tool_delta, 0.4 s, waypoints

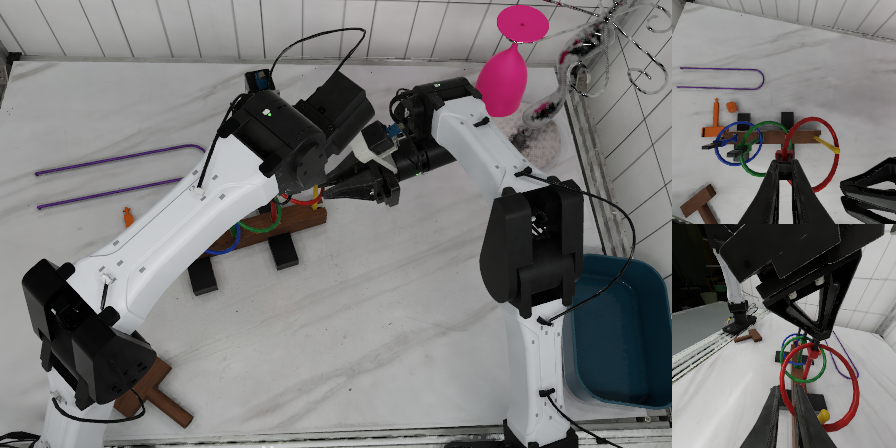R 31 662 367, -93 15 -35, -36 -6 93, 16. L -48 630 378, -21 85 48, 94 4 33, 12. Camera 849, 6 90 42, 100 -6 0

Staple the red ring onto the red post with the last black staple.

R500494501503502508499 L500500504496502498488
